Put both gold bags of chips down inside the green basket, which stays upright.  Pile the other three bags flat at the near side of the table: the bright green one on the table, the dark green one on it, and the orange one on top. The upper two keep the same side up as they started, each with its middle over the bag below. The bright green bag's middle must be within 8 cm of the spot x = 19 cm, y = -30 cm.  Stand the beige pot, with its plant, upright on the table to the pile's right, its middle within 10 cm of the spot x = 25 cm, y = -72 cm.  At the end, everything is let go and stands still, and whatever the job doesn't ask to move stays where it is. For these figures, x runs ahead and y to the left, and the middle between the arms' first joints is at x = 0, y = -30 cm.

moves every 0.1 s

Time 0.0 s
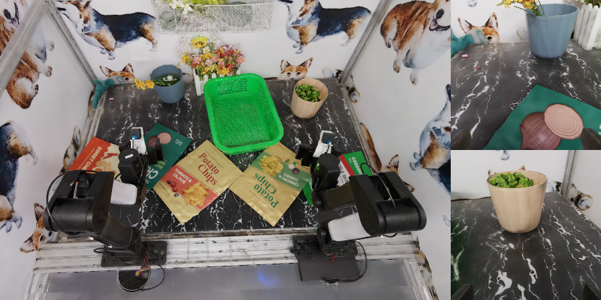C559 R582692375517522596598500483093 L426692377492527596600506507093

R496496497498501501460
R492492495495503502460
R483479489490507505466
R477471486486511508486
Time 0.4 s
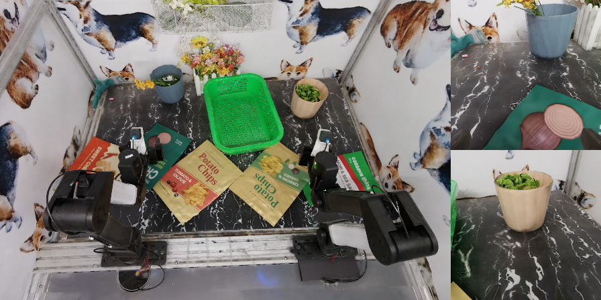C559 R578689373516525596599500483047 L426692377492527596600506507093

R473472478477515511493
R476487468468520510500
R477510459460523509500
R476519452458525509500
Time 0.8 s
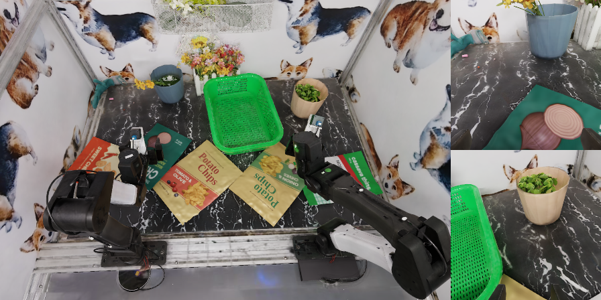C559 R564674371517541590597511477040 L426692377492527596600506507093

R477532450459526508500
R480541448462527507500
R487551450467526506500
R489553454472524506500
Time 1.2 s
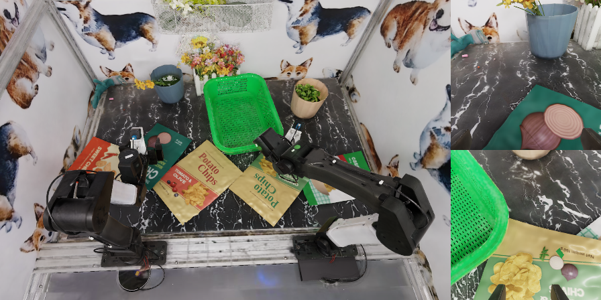C559 R550687359527576560589504455040 L426692377492527596600506507093

R488545462477521507500
R483536470482518508500
R485523479488514507500
R489515484491510505500
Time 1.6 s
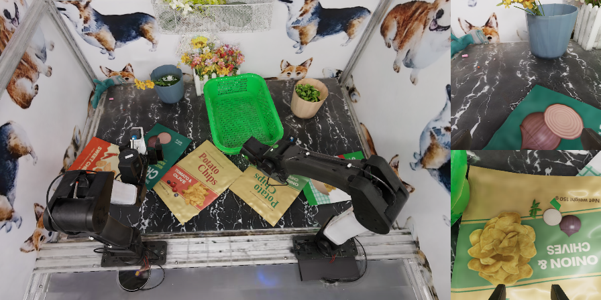C559 R545700350529587540581500441040 L426692377492527596600506507093

R495505490495507503500
R498500494497504501500
R500497496
R501496497
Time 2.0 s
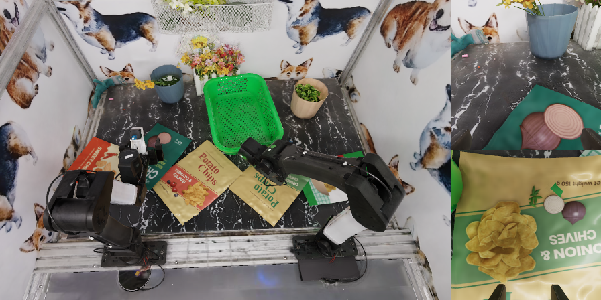C559 R544701349527589536579501438040 L426692377492527596600506507093

R502496497
R502496497
R502497497
R502499498
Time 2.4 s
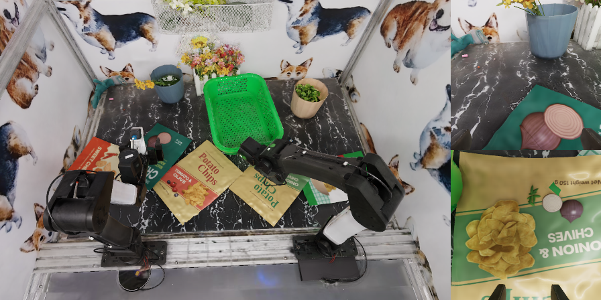C559 R544700349528589536578500438040 L426692377492527596600506507093

R502499499
hold
hold
hold
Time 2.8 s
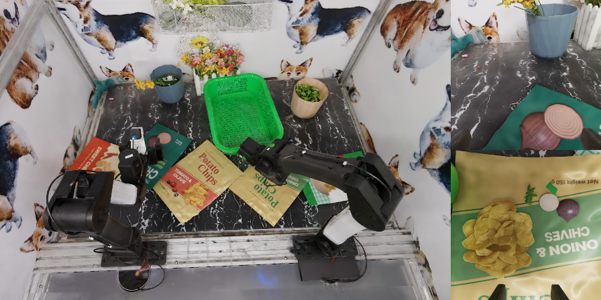C559 R544700348529589535578499438040 L426692377492527596600506507093

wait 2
R502507502
R504514502
R505527502
R508538501
R506540502
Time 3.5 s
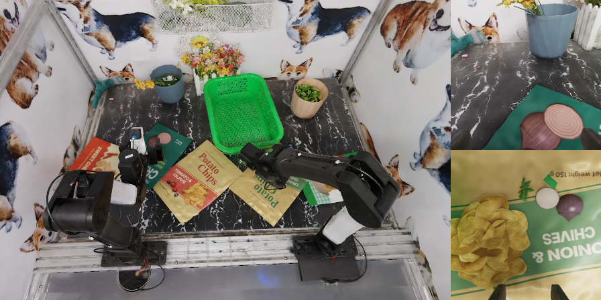C559 R546708347531589534578496437040 L426692377492527596600506507093

R502535504
R499527506503499502500
R499522506503499502500
R500515505
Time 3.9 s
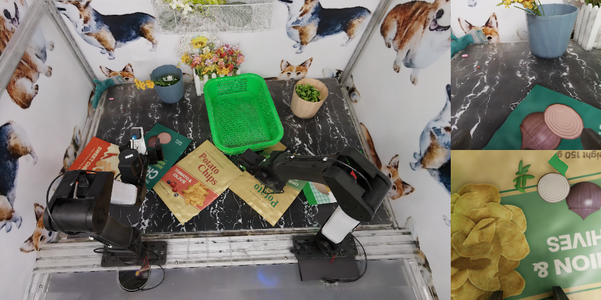C559 R546715348531588535578498437040 L426692377492527596600506507093

R501511503
R502511500499499501495
R502510498498499501495
R502510497498499501481
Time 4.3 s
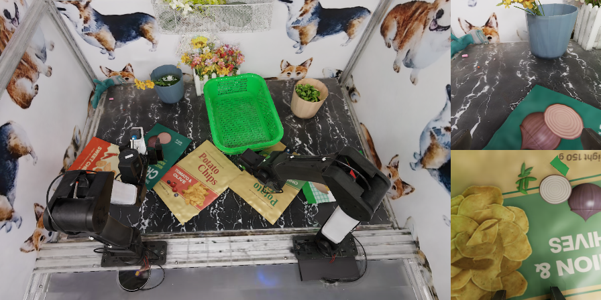C559 R545715349530587538578500437032 L426692377492527596600506507093

R503509496497499500484
R503509495496500501477
R502508494496500501485
R502507493495500501494
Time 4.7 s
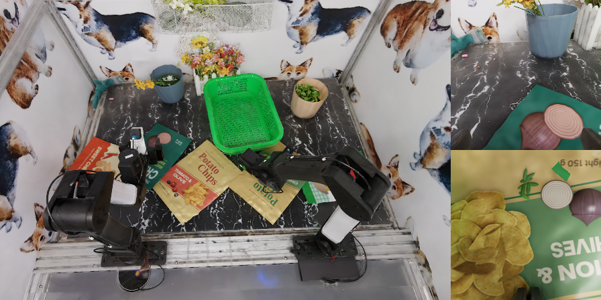C559 R546715350531587539578501438007 L426692377492527596600506507093

R501506492495500501500
R501500490495500501500
R501494487495500501500
R501488476495500501500
R501483465495500502500
R500475455496500501500
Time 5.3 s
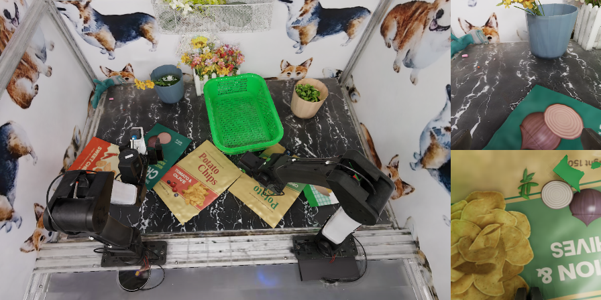C559 R545713345529588538579500439007 L426692377492527596600506507093

R501470454
R498474452498500500500
R494479450498499500500
R488486454498493500500
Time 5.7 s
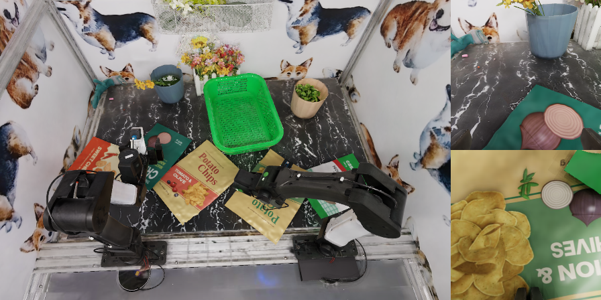C559 R541707331526588539583499445007 L426692377492527596600506507093

R484489459499488500500
R481490471500482500500
R480491479500478501500
R481491487500477501500
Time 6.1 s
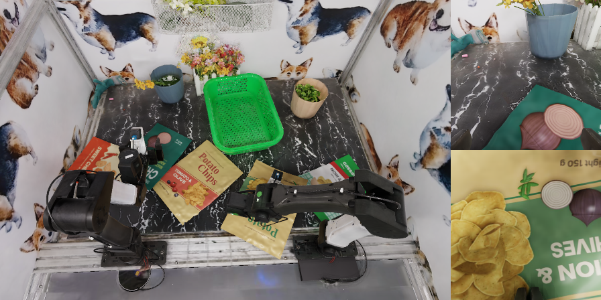C559 R534707321519589542593498462007 L426692377492527596600506507093

R480491491500475501500
R484492494501479501500
R488493495501483501500
R493493498501489501500
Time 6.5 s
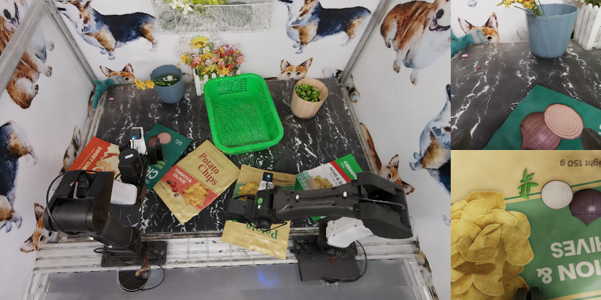C559 R529707319511589545598498480007 L426692377492527596600506507093

R496492499501493501500
R498492500501496502500
R499492500501498502500
R499492500
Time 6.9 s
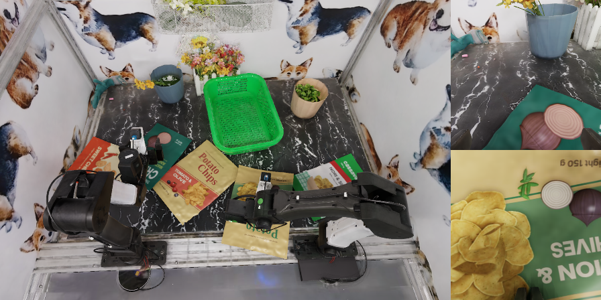C559 R529706319510589545599498483007 L426692377492527596600506507093

R499492500
R500494500
R501496499
R502498499
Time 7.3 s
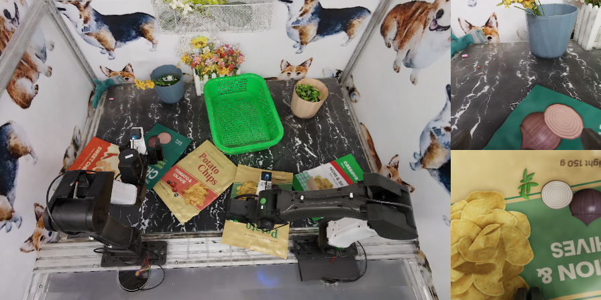C559 R528705319507589545599500484007 L426692377492527596600506507093

R502499500
hold
hold
hold
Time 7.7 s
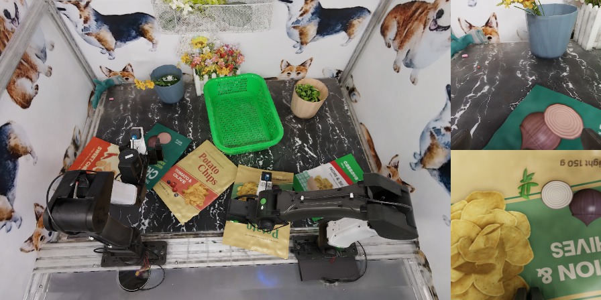C559 R529705319508589545599499485007 L426692377492527596600506507093

hold
hold
R499492502501498500500 L503500498499503501460
R498485504501496500500 L506501496499506502460
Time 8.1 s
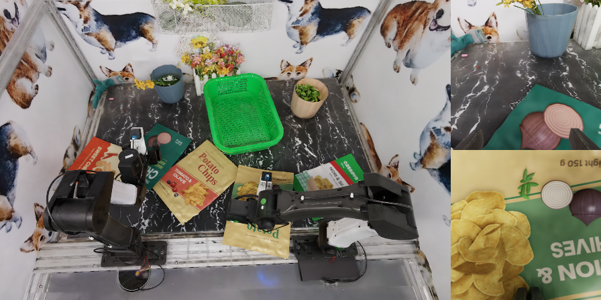C559 R529705319508589545599499485007 L426692377492527596600506507073

R495466508502491501500 L515502491497514504467
R492450512503488501500 L523501487496522505487
R491439520503484501500 L530500483494530507493
R494436527504482498500 L535502480492535509500
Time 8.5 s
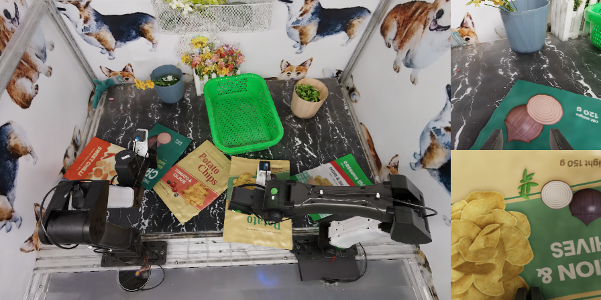C559 R526689323499588548600503497007 L431692373510531595599510487041

R496450542503482496500 L540507476490540511500
R496464554502483495500 L542510475489543511500
R493482566500485495500 L543509475488546511500
R485493572499484497500 L543507474489547511500
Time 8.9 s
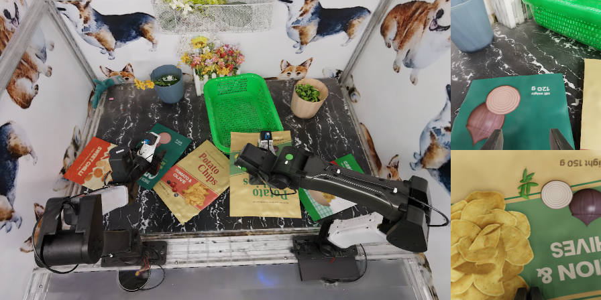C559 R528677341500586550600498505007 L442694368540543581585516449041

R477500577499484500500 L543507470489548511500
R473500580500484503500 L542508466488548510500
R471496583501485505500 L541509464487548510500
R470494585502485506500 L541512461485548509500
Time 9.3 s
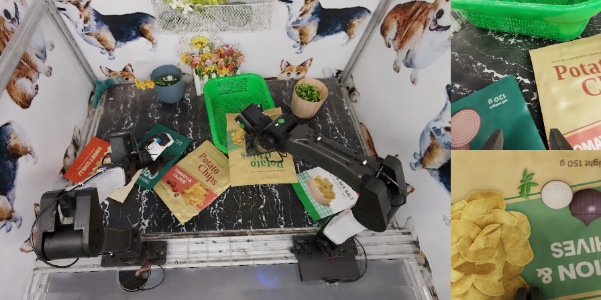C559 R526677366499588547599495513007 L452695364563556553553519417041

R472495579502487506500 L541512457485547509500
R475498571502488506500 L539511455485546508500
R477500563502490505500 L536508455486543508500
R479501560502492505500 L533506456486541507500
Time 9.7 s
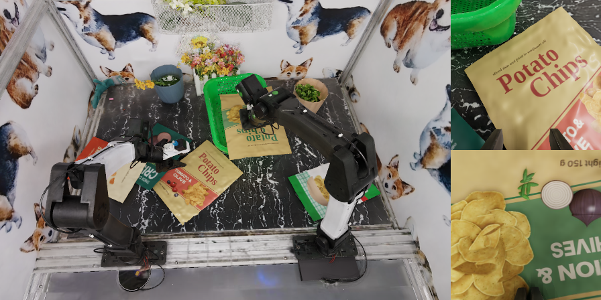C559 R522677388495588548598496519007 L464698357571568516510512401041

R480502560501493505500 L528504459487535505500
R483505559500494505500 L522502463488529505500
R486512555499495504500 L513501470490521504500
R488520551499496503500 L508500475491515503500
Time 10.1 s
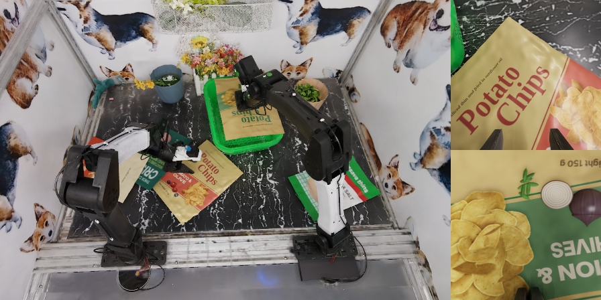C559 R518677407492586550598497521007 L472699351569572491481506402041

R488536537498496503500 L503499482493509502500
R489548526498496503500 L500499486494505501500
R488557515498496503500 L500498489495503501500
R486559515500497505500 L500497491495502500500
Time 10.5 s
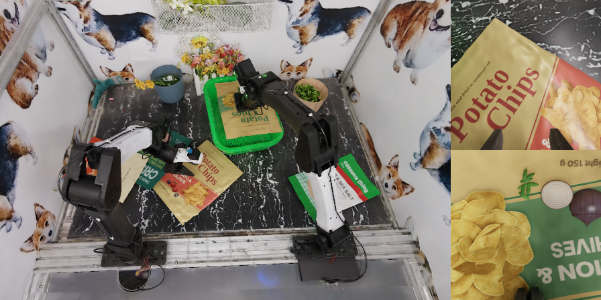C559 R519687413493588547597495523007 L472699349567573487477504403041

R486556516502498506500 L500497492495501500500
R486550517503498506500 L501497493495501500500
R486542518504498507500 L501498493496501500500
R487536517505498507500 L501499495497501500500
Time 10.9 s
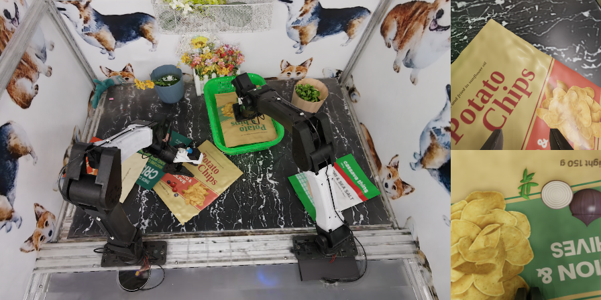C559 R518703413493589545597495524007 L472699348566573484476501403041

R488532515504499507500 L501499496
R489530513503499506500
R490524512503499506500
R491520510502499505500
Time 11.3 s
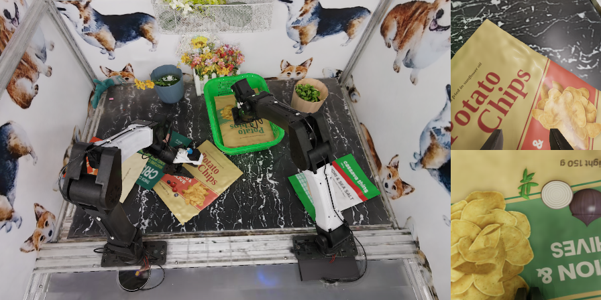C559 R517709414492588547597496524007 L472699347566573483475499403041

R492514509502499505523
R492511509502499505523
R493511508501499505515
R493511507501499505500
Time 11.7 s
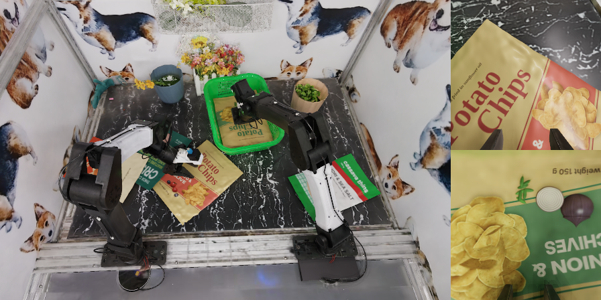C559 R517709415492587548597496524029 L472699347566573483475499403041

R493511506500499504500
R493512506500499504500
R493512506500499504500
R494510506501499504500
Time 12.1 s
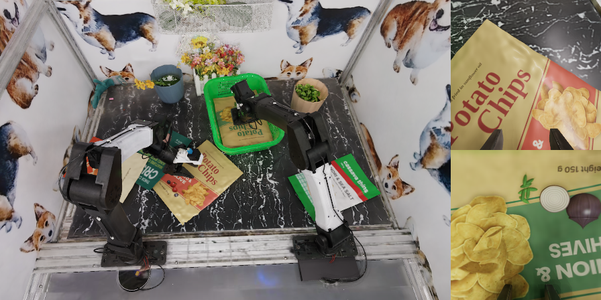C559 R516711415490588547597498524029 L472699347566573483475499403041

R494505505501499503500
R496500503
R498500501
hold
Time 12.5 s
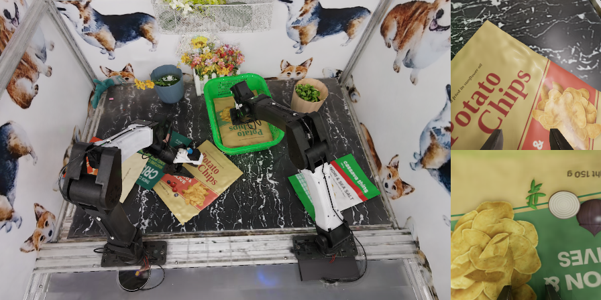C559 R514712416488587548597500525029 L473699347566573483475499403041

hold
R501501499
R501501499
R501501499
R501501499
R501501499
R501501499
hold
R502492499 L501508499
R501484499 L501516499
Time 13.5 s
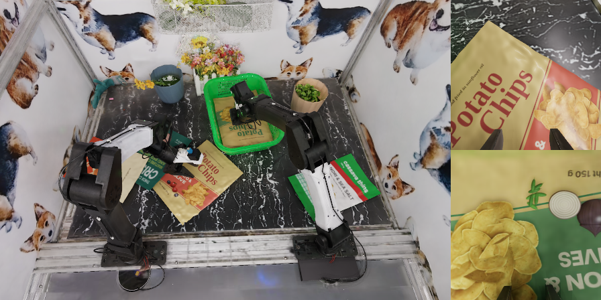C559 R514712416488587548597500525029 L473699348567573484475501403041

R501468499 L502529497
R500452501 L502541494
R503440496 L502543494
R506435489 L501539498
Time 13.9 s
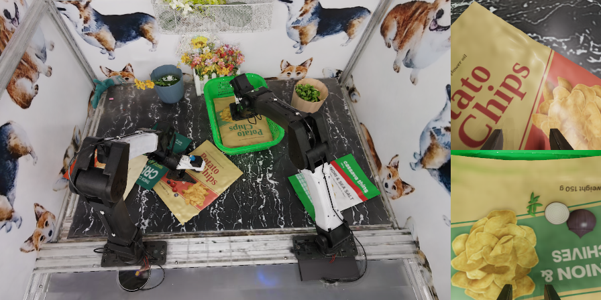C559 R514704416489588547597499525029 L474710346566572482474499403041

R512432476 L500529501
R515423471 L500524501
R522424464502498501510 L499516499
R530435458500496500510 L499511498
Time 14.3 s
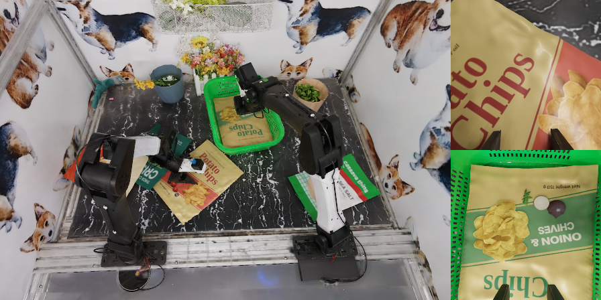C559 R519687409488588547597499526037 L475715347568571483474501403041

R542458448496492497505 L497511497
R553476444492489495500 L496510496
R558487441490486494500 L496509495498499503480
R557488443491484494500 L495509495498499503480
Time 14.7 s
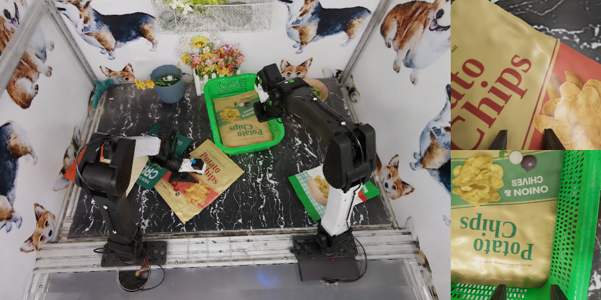C559 R534682396491591539595497531039 L475715347569570483475502403031

R555490442491482495500 L495509496499499503475
R553491441491481495500 L495508496499499504485
R552497441491480495500 L494508496499499504494
R552501440491479495500 L494506496498499504500
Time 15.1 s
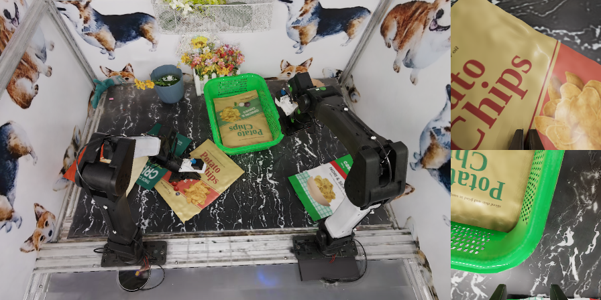C559 R557682378492596527589495545039 L475715347570570484475502403006

R551508440490479495500 L493499495498499504500
R550511441490479495500 L492492494498499504500
R548515442490479495500 L490482489498499504506
R547518442490479496500 L488473484498499504500
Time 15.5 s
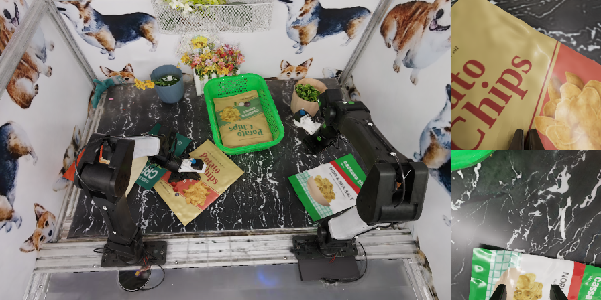C559 R576689362496599514582496557039 L475713346569570483475501403006

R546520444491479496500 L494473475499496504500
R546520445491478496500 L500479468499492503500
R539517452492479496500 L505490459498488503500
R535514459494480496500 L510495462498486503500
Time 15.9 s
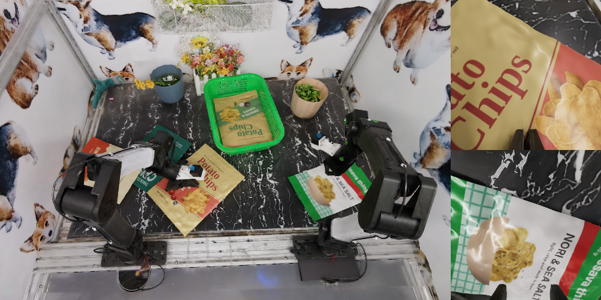C559 R592697346497600502574500567039 L476707334569571485480499402006

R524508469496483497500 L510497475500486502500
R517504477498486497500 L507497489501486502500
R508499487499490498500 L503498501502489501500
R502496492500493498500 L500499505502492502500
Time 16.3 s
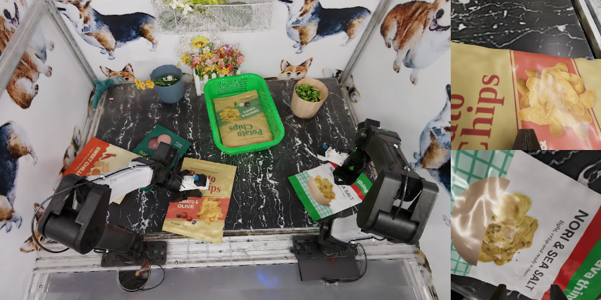C559 R599700340499600499567502574039 L478706328570571490489497401002

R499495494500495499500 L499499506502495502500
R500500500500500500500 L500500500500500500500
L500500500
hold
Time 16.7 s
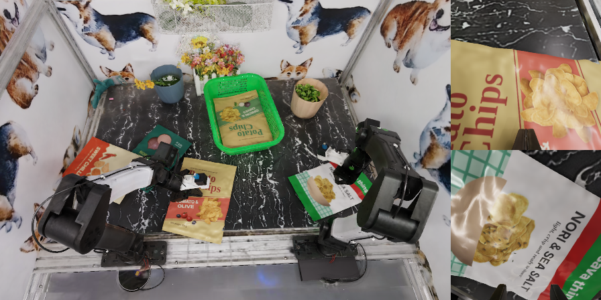C559 R599701341500600499566501575039 L478707328569571491490497401002

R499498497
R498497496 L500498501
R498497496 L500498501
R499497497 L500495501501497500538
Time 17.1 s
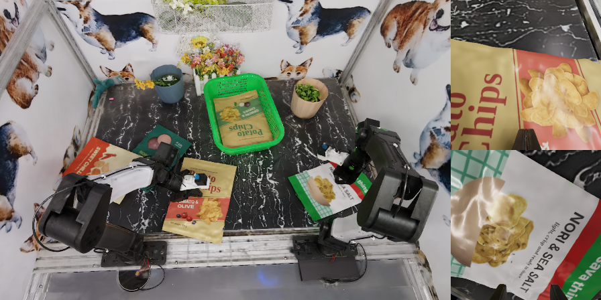C559 R599701341500600499566501575039 L478707328569571491490497401002

R499497497 L500493501501494500538
R499498498 L501486502502486500520
R498498498 L500481503502480500500
R499498499 L499481504502476501500
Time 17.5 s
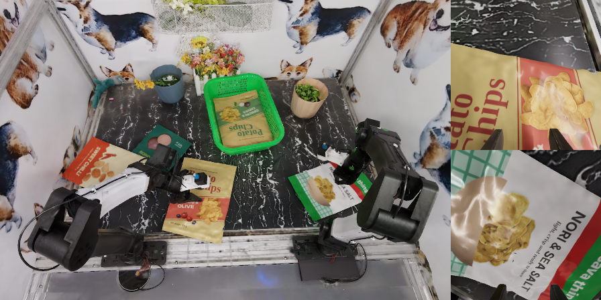C559 R599700341500600499566501575039 L479702327571570499499499400040

L498483508501474502500
L497490509500477503500
L496495509500481503500
L495500509500486502500
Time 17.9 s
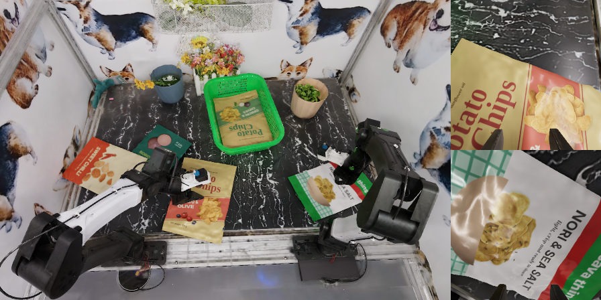C559 R599700341500600499566501575039 L480697328570571510515499401040

L495502507500490502500
L496502507501493501500
L497500506502494501500
L497500506503495501500
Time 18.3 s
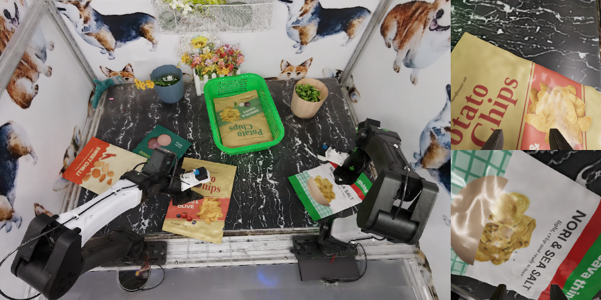C559 R599700341500600499566501575039 L479698328568572512520497402040

L498500506503496501500
L498500505503497501500
L499500504
hold
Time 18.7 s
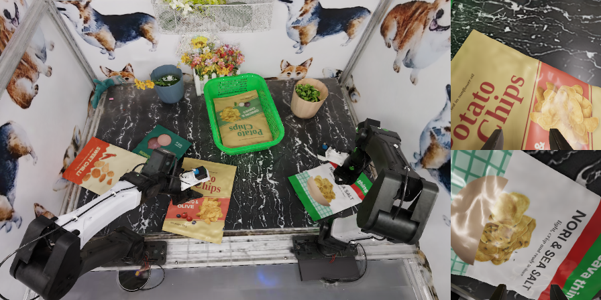C559 R599700341500600499566501575039 L479698329567572516523500403040

hold
hold
hold
hold
L500508499
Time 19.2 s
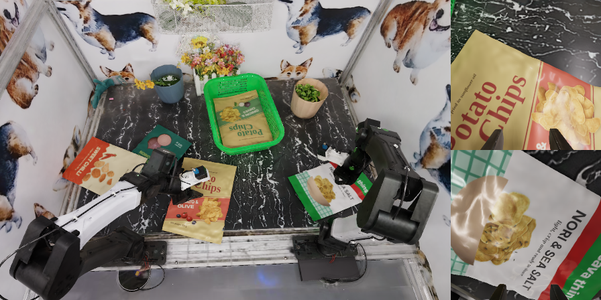C559 R599700341500600499566501575039 L479698330567572517524501403040

L500516499
L500529499
L501538501
L502537503
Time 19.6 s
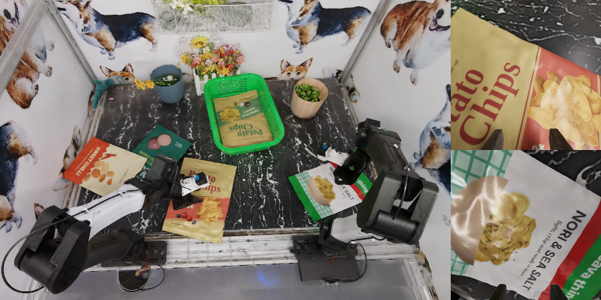C559 R599700341500600499566501575039 L477708328566574514524498403040

L503531506502500498500
L505520509505500497500
L505515510505500497500
L504509508504500498500
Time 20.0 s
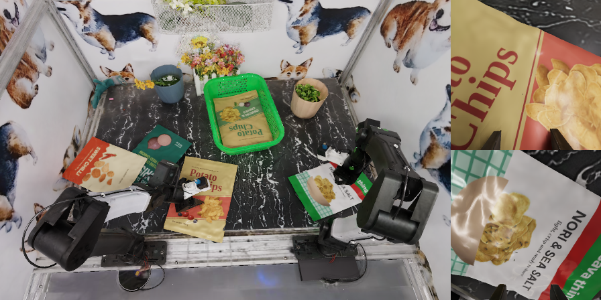C559 R599700341500600499566501575039 L478715329568572516523500403040

L501509503
L497509499
L496508497498500503500
L496508497497500503480
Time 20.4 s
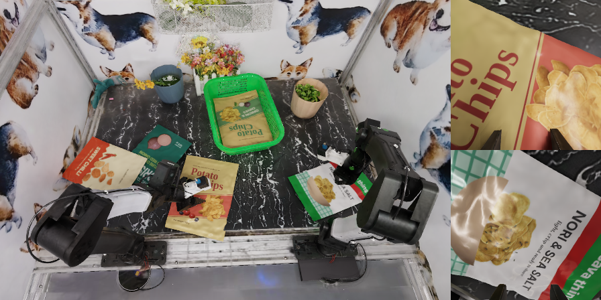C559 R599700341500600499566501575039 L480715330569570518523502403036

L496507497497500503480
L496507497497500503475
L495506496497500503485
L495506495496500503494
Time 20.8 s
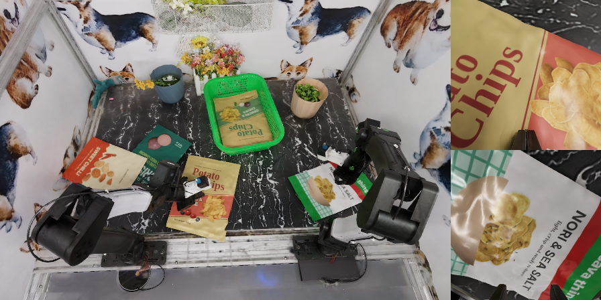C559 R599700341500600499566501575039 L480715331569570519523503403002

L495504495496500503500
L496496494496500503500
L496488494496500503500
L497480494497500503500
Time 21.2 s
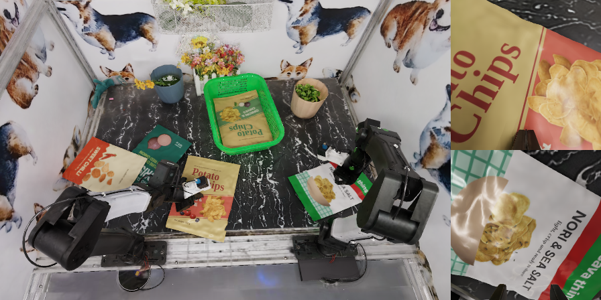C559 R599700341500600499566501575039 L479714330568571517524501403002

L500472498
L514475494
L525481487
L526489485498499499500
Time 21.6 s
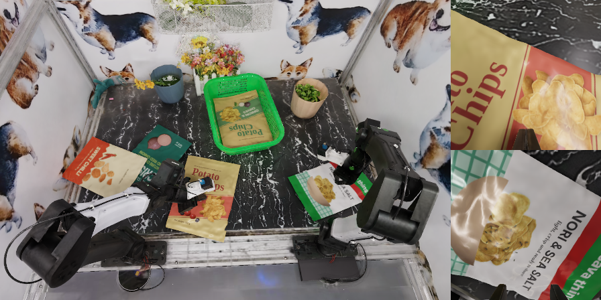C559 R599700341500600499566501575039 L483709325567573514520501402002

L521490492498496498500
L513489503500494497500
L508488507502495497500
L506488508503497497500
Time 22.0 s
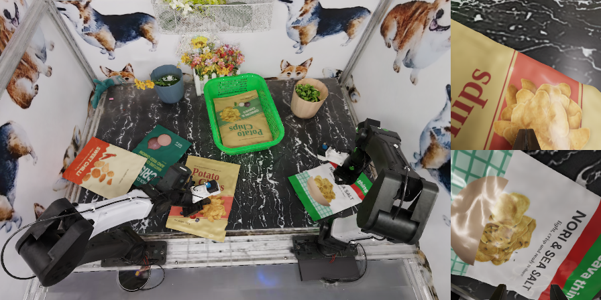C559 R599700341500600499566501575039 L486709323565575514523499403002

L506488507503498496500
L506488506503499496500
L506488506503500496500
L506490505502500497500
